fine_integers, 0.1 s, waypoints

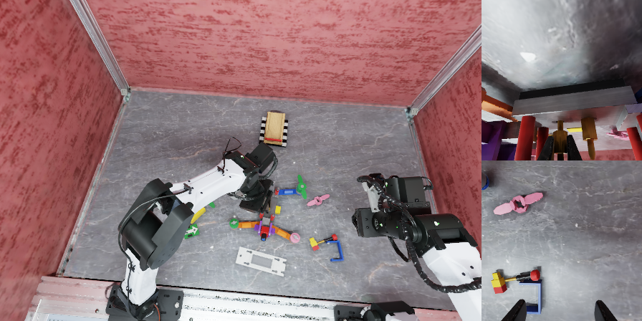R 243 -268 135, 34 5 -94, 16 -99 0, 54. L 281 -11 51, -16 -44 -88, 94 -35 0, 12. Camera 25 54 827, 47 3 -88, 8 -100 1
24347,-26762,13485,-30590,-2435,-5485,5396,28055,-1069,5061,22994,15996,-5753,1161

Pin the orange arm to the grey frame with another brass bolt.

24418,-26825,13418,-30598,-2425,-5628,5489,27958,-1112,4280,22998,16049,-5832,0
